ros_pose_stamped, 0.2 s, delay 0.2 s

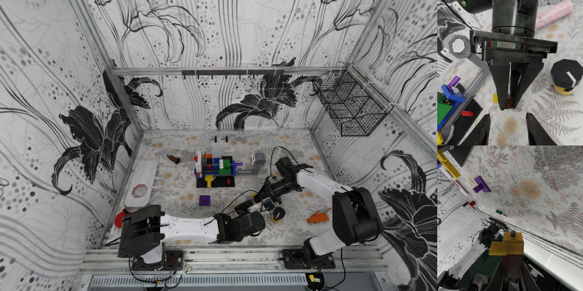R 208 -112 120, -20 79 -58, -50 -59 -63, 17. L 170 -91 152, 70 -51 -50, -71 -57 -42, 39. Camera -129 58 895, 64 0 -77, -1 -100 -1
right_pose: {position: {x: 0.2081, y: -0.1123, z: 0.1195}, orientation: {x: -0.868, y: 0.190, z: 0.205, w: 0.410}}
right_gripper: {position: 0.0175}
left_pose: {position: {x: 0.1704, y: -0.0912, z: 0.1520}, orientation: {x: 0.730, y: -0.464, z: 0.500, w: 0.029}}
left_gripper: {position: 0.0390}

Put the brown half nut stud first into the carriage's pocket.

right_pose: {position: {x: 0.2290, y: -0.0988, z: 0.1229}, orientation: {x: -0.887, y: 0.106, z: 0.033, w: 0.448}}
right_gripper: {position: 0.0000}
left_gripper: {position: 0.0395}
